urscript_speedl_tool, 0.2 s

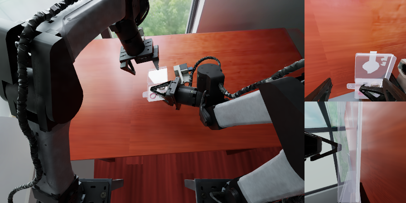R 2 490 256, -89 31 33, 29 95 -11, 11. L -28 463 322, 27 95 -14, 96 -27 5, 80. Camera 559, -1 91 40, 100 1 0

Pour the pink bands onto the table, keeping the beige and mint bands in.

speedl(in_tool([0.000, 0.000, 0.000, 0.00, 0.00, 0.00]), a=5) # right
rq_move(237) # right
speedl(in_tool([-0.004, -0.135, -0.035, 0.01, -0.03, 0.01]), a=5) # left
rq_move(36) # left
